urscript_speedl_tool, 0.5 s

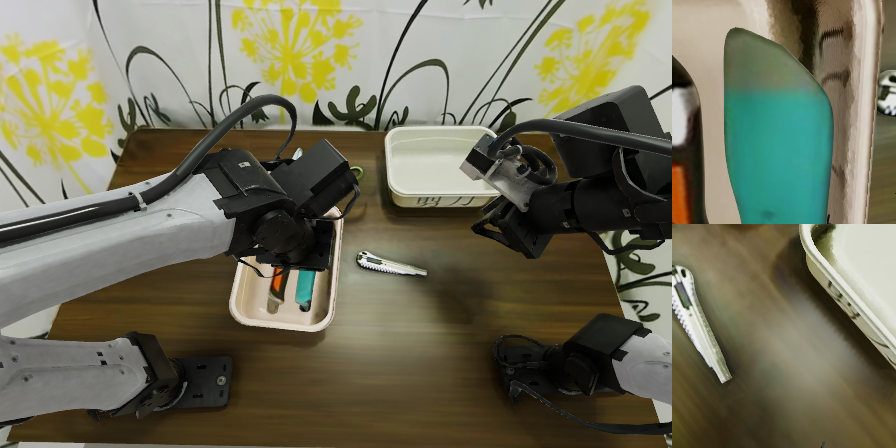R 219 429 221, -35 88 33, 64 -3 76, 29. L -36 500 191, 17 97 15, 98 -15 -12, 30. Camera 596, 1 90 44, 100 -1 0

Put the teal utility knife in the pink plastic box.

speedl(in_tool([0.000, 0.000, 0.000, 0.00, 0.00, 0.00]), a=5) # right
rq_move(171) # right
speedl(in_tool([-0.019, -0.013, 0.076, 0.02, -0.02, 0.00]), a=5) # left
rq_move(255) # left
